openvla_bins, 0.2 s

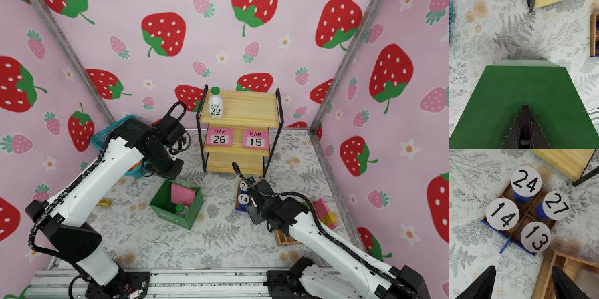R 128 215 710, -7 18 98, 90 -42 14, 59. L -178 89 643, 6 50 86, 93 28 -22, 9. Camera 791, 0 -63 -77

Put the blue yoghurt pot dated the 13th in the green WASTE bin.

135 119 130 119 123 123 168 128 128 128 128 128 128 7
